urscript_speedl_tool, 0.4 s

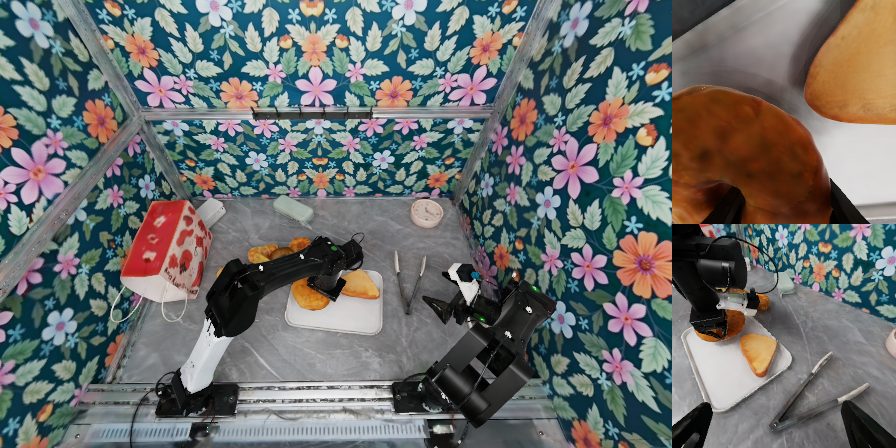R 261 670 335, -68 35 65, 70 1 72, 92. L -38 827 398, -11 99 9, 87 15 -48, 54. Camera 884, 0 77 63, 100 0 0

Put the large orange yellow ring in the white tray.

speedl(in_tool([0.000, 0.000, 0.000, 0.00, 0.00, 0.00]), a=5) # right
rq_move(0) # right
speedl(in_tool([0.002, 0.005, 0.030, 0.01, 0.00, 0.00]), a=5) # left
rq_move(120) # left
